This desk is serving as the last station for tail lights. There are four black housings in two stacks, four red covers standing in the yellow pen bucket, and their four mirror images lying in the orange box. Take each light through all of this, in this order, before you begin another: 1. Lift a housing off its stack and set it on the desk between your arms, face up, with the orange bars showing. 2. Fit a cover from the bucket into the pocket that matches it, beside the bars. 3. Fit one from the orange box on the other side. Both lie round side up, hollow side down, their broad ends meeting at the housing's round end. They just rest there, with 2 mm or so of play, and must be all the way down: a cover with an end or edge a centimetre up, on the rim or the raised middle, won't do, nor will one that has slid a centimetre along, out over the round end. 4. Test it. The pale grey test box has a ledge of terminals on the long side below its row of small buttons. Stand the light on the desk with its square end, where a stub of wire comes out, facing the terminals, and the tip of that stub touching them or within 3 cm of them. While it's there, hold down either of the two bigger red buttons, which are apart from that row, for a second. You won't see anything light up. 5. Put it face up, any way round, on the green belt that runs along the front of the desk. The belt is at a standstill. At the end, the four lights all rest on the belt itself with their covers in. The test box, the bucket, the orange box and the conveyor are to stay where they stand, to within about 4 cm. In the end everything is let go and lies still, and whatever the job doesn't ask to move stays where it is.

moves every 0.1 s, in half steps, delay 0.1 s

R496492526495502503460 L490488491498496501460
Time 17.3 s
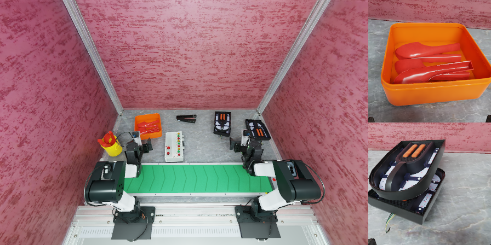C551 R586696381492531595600499509093 L436698377496533594600493507092

R491484549490504506460 L477476482498492501460
R486470585482506508460 L463458467493486503461
R484466603473510510469 L451450456491482504481
R484482597461512509478 L446460442483480504490
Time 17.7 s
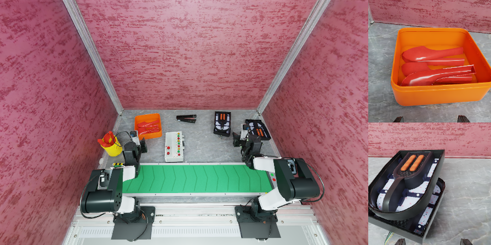C551 R585691391493532594600502507037 L434693375492532594599494510040

R487504581451514509494 L445472436475480502500
R495528558439514504500 L444482433467480501500
R498540543434514501500 L446480432465480500500
R502546525433516499500 L446482432460480497500
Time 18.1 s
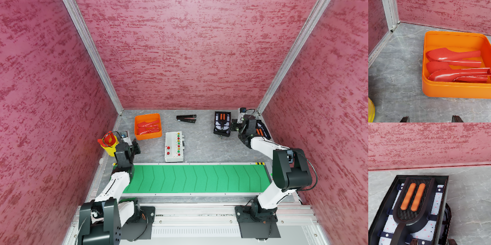C551 R582683409496549587600507501023 L424683365480538590597495523035

R503546513431516496500 L447488430456482494500
R506548499432516494500 L437486436449480488500
R508546492433516495500 L432484439446478483500
R508542481440516494500 L421484453443476481500
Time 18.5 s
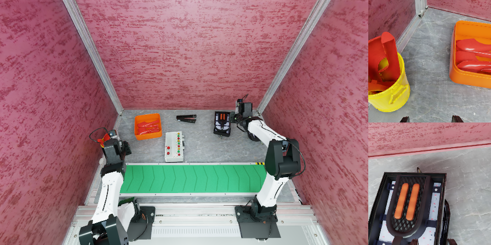C551 R583684416501570571600505493023 L411676357469555578592497538035

R507536477444516493500 L416490464443476479500
R506530475452516493500 L426504474449480480500
R503520478459518492500 L441510478459486484500
R503514480467518492500 L474510480472494489500
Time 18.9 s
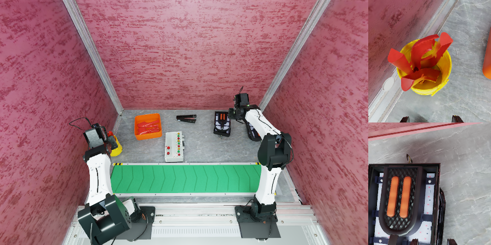C551 R583685417506581558599502486023 L398674355465572560586499551035

R501508486473518494500 L492504482483500494500
R502512482479514495500 L503498486492502498500
R505516481484510496500 L500492492
R505518479487506495500 L499488498
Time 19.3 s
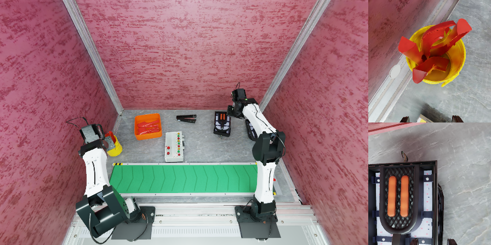C551 R583684418511586550598499480023 L396676353467579552585500553035

R503516486491504496500 L499486498
R502514490493502496500 L498486500
R501512494495502497500 L498488501
R501510496 L498492500
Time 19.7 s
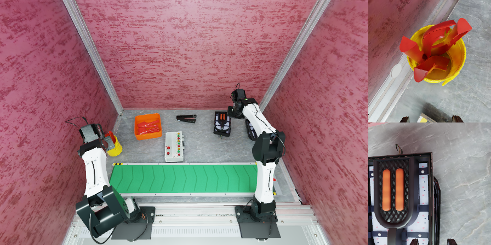C551 R583685416512587547598498479023 L396675353467579552585501552035

R500508498 L500496500
R500504500
hold
R500496502
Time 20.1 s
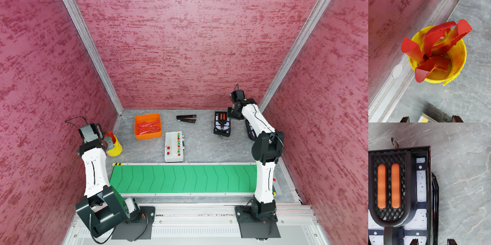C551 R583687415513588545598496478023 L395675353467579552585501552035

R500496502
R500496502
R500496502
R500496502
R500496502
R500496502
R500496502
R500496502
R500496502
R500496502
R500496502
R500496502
R500496502
R500496502
R505518514
R509538523
R513560532
R512582536
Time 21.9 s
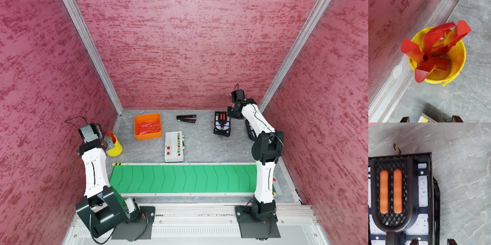C551 R583687417513587547598497478023 L395674353467579552585501552035

R511586531
R514580526
R513562522
R512550519
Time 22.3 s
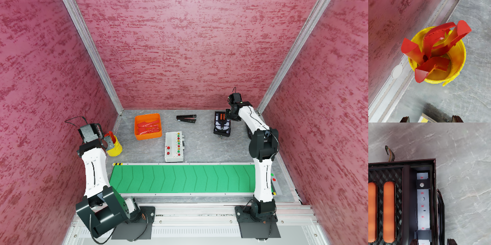C551 R584697422514587547597496478023 L395674353467579552585501552035

R510538511498498500490
R507530506498498501490
R506522501498498501494
R507524497
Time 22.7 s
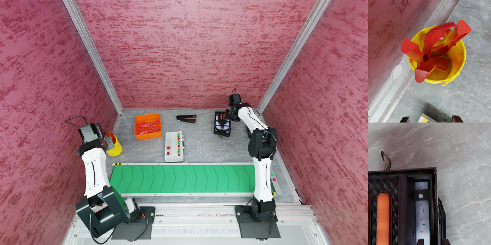C551 R584700425514587548598497478014 L395674353467579552585501552035

R508524494494498501500
R508526494494498501500
R506526491494500501500
R504522493494500501500
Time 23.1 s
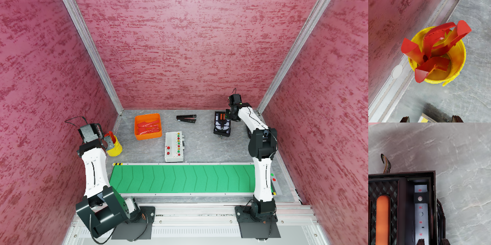C551 R585700425513587548598497478013 L395674353467579552585501552035

R499516494496500501487
R499508498498500500487
hold
hold
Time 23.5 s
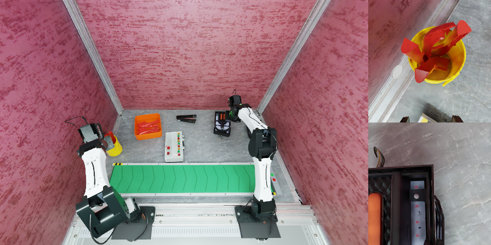C551 R585703424513588547598497479004 L395674353467579552585501552035

hold
R499484496
R500468492
R500448482
R499430471
R499418467
R501404461
R501406467
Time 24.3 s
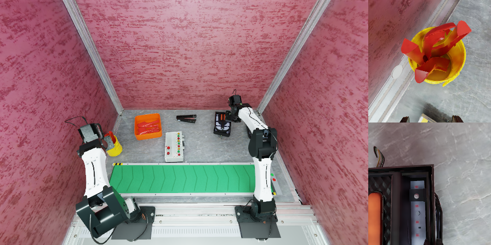C551 R585702422513589544598496478004 L395674353467578552585501552035

R500412482508500500498
R499416496512500501498
R497418503516500502498
R497418505516500502498
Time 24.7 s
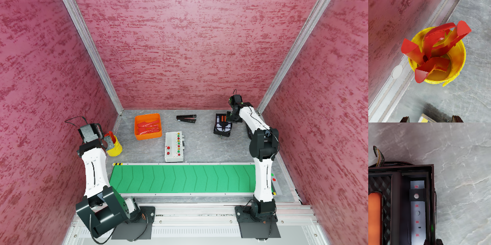C551 R586701418514591539598494479004 L395674353467578552585501552035

R497418505516500502498
R498422508516500502498
R497434512516500502498
R498462508510500500498
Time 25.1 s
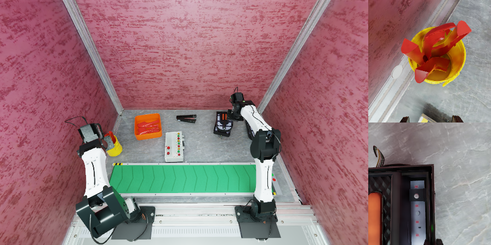C551 R586693418513589543598496479004 L395674353467578552585501552035

R499494504
R501518502
R501520502
R501520502
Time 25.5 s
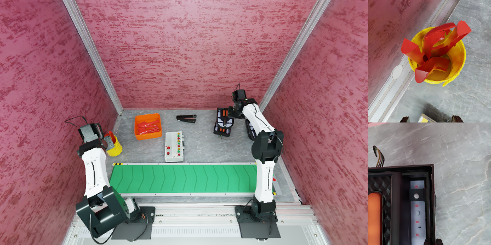C551 R585688419513587547598497478004 L395674353467578552585501552035

R501520502
R501520502
R501520502
R500518502
R501516502
R500508502
R500500500
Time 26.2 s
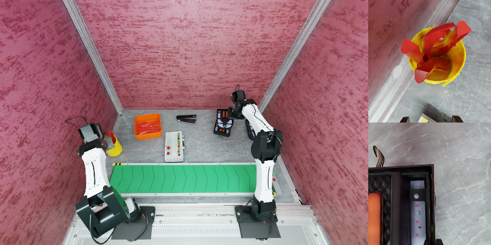C551 R586691419513588545598496478004 L395674353467578552585501552035

R500496500
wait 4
R487494495498488500498
R474494490494474501498
R457492482489458502498
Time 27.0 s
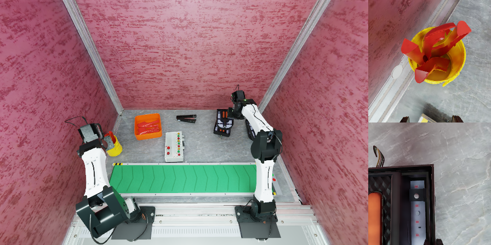C551 R586691419514588545598495480004 L395674353467578552585501552035

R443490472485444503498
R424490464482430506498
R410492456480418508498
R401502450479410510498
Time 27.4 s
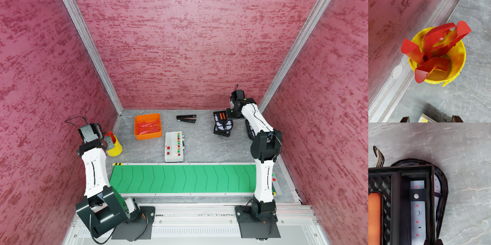C551 R580690417504590543600494504004 L395674353467578552585501552035

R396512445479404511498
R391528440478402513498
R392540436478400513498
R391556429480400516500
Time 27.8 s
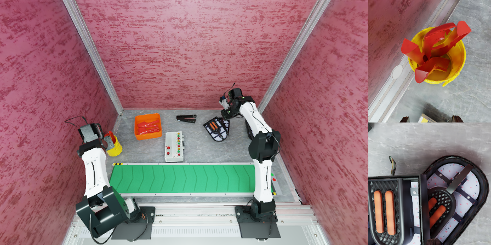C551 R564687412481591536586498551000 L395674353467578552585501552035

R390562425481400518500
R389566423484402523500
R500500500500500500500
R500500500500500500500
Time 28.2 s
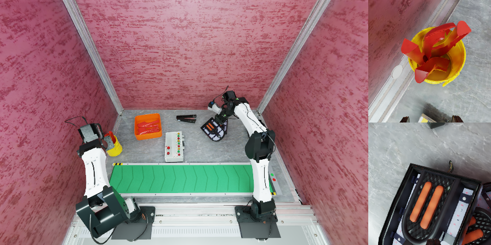C551 R550691407465590525559501581000 L395674353467578552585501552035

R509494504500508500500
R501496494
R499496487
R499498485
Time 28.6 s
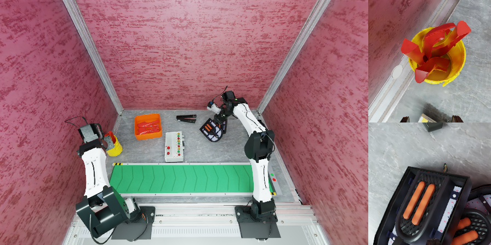C551 R551691409467590528563499578000 L395674353467578552585501552035

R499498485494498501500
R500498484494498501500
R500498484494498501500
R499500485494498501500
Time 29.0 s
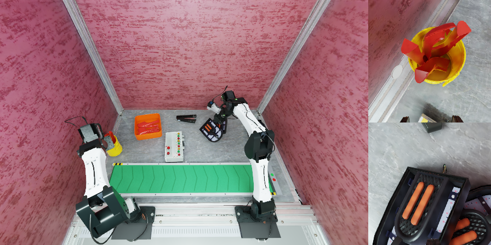C551 R551691409467590528563499578000 L395674353467578552585501552035

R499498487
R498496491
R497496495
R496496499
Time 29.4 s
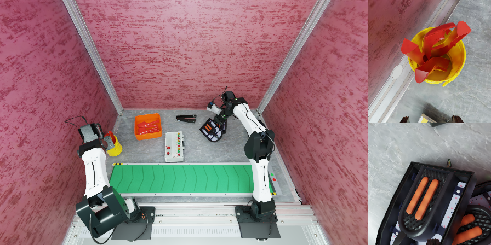C551 R552691407467591526562500578000 L395674353467578552585501552035

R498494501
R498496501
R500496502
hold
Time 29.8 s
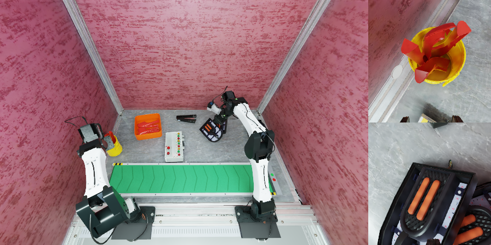C551 R551691407467591526562501578000 L395674353467578552585501552035

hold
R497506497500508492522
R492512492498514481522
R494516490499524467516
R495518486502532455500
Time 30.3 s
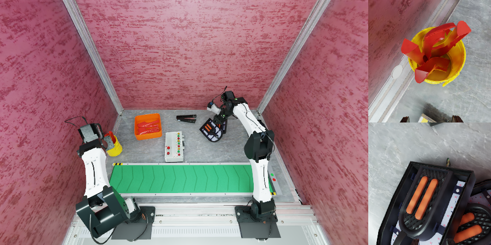C551 R551692407472592527565498576022 L395674353467578552585501552035

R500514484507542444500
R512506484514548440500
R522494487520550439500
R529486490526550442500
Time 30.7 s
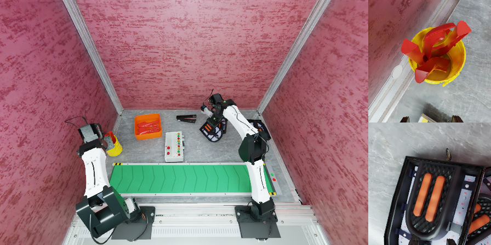C551 R546693404496595531572481567022 L395674353467578552585501552035

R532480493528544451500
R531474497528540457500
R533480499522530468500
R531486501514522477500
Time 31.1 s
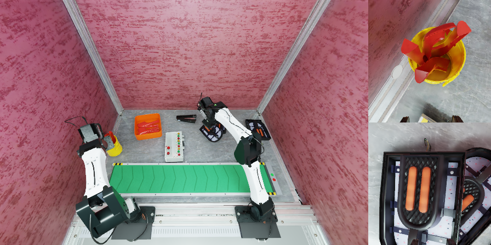C551 R546691403520589540575460552022 L395674353467578552585501552035

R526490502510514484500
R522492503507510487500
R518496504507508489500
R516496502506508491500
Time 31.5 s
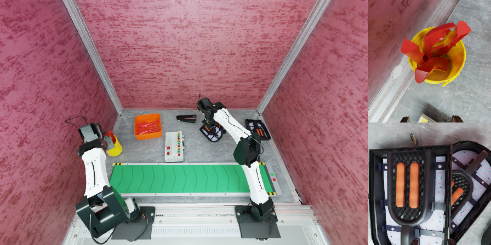C551 R548690403527587542575454547022 L395674353467578552585501552035

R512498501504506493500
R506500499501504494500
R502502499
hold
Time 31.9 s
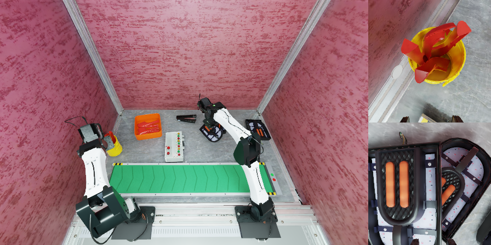C551 R550689403531585543575451544022 L395674353467578552585501552035

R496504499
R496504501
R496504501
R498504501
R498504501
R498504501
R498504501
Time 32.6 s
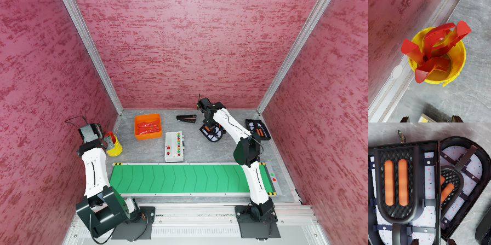C551 R550689403531585543575450544022 L395674353467578552585501552035

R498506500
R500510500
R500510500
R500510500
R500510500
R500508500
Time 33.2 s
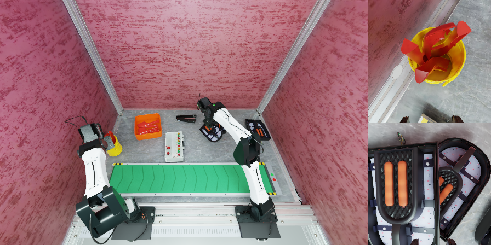C551 R550688403531585543575450544022 L395674353467578552585501552035

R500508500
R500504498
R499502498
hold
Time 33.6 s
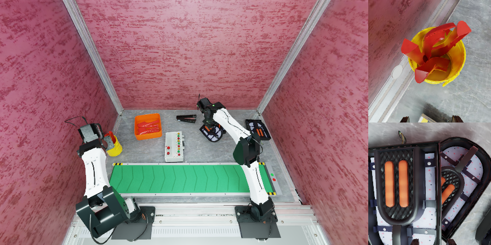C551 R550689403531585543575450544022 L395674353467578552585501552035

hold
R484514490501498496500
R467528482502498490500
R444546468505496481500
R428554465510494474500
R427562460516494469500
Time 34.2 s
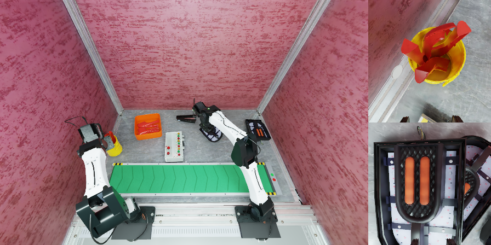C551 R541695398535583543569446548022 L395674353467578552585501552035

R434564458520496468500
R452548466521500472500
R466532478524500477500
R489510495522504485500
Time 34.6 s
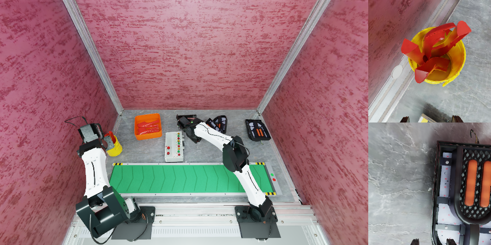C551 R530705389542577548558436551022 L395674353467578552585501552035

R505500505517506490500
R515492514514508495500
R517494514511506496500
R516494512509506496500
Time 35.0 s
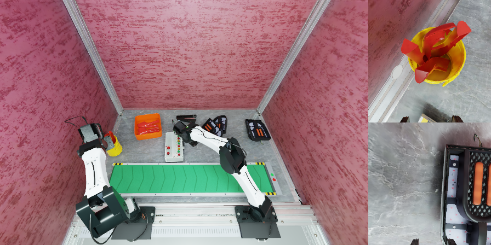C551 R527706388544573552555432549022 L395674353467578552585501552035

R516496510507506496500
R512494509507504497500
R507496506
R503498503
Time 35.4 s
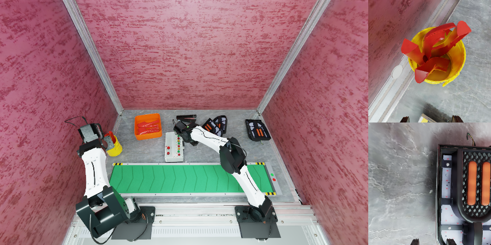C551 R529706389546571554555430545022 L395674353467578552585501552035

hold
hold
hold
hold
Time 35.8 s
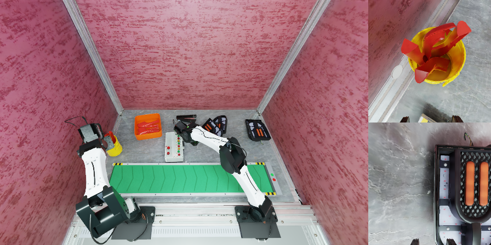C551 R529706389547570554555429545022 L395674353467578552585501552035

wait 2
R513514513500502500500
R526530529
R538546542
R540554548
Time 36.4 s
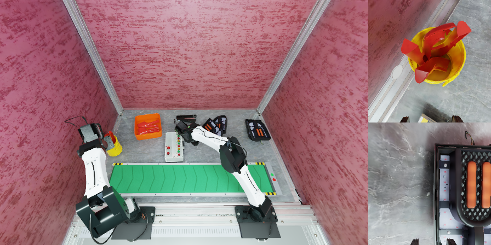C551 R532708391547570553555429544022 L395674353467578552585501552035

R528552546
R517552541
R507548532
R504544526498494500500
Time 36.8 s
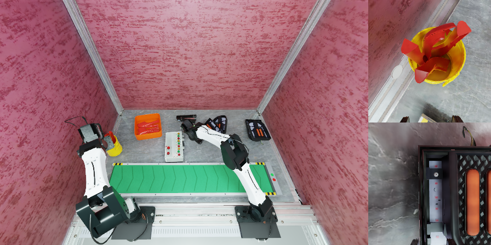C551 R539715398548569553556429542022 L395674353467578552585501552035

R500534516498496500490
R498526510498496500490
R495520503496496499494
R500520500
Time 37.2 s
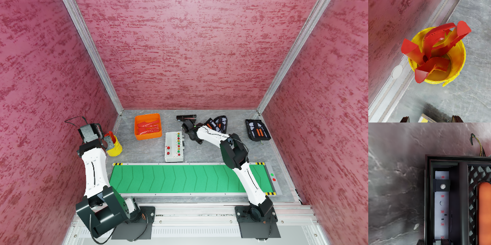C551 R539717400548569554556428542013 L395674353467578552585501552035

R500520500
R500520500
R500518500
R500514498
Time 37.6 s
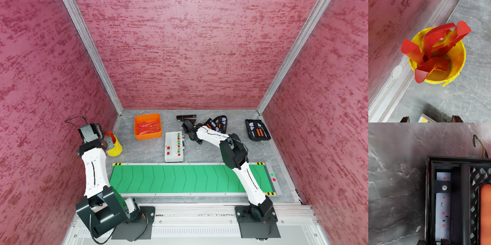C551 R539717400547569554555428543013 L395674353467578552585501552035

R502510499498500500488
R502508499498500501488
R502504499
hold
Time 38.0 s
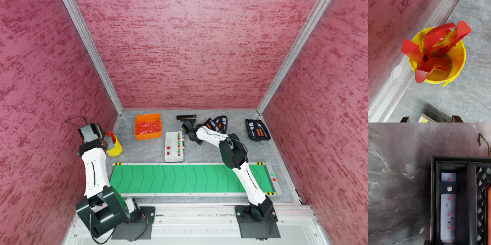C551 R539719400548569554555428544004 L395674353467578552585501552035

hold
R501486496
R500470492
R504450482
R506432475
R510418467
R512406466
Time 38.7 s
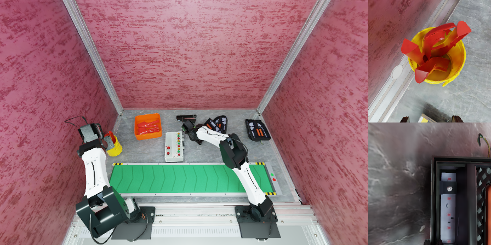C551 R539718399547570553555429545004 L395674353467578552585501552035

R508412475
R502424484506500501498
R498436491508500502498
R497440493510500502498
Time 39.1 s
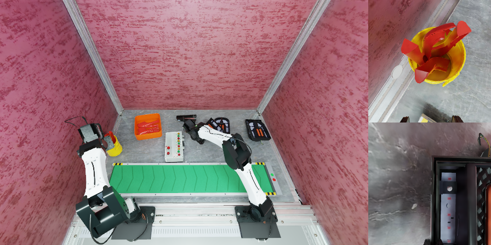C551 R541714396548571551554430547004 L395674353467578552585501552035

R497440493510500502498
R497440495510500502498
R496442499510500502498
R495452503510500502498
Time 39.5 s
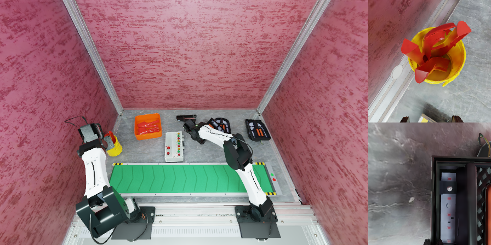C551 R542711395548572551554430547004 L395674353467578552585501552035

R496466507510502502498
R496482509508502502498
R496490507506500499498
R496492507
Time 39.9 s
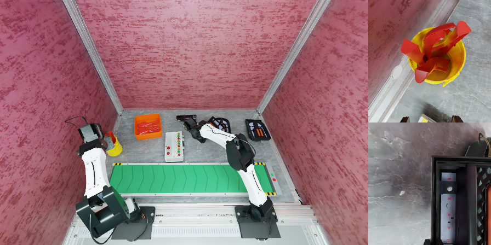C551 R542708395547571552555430546004 L395674353467578552585501552035

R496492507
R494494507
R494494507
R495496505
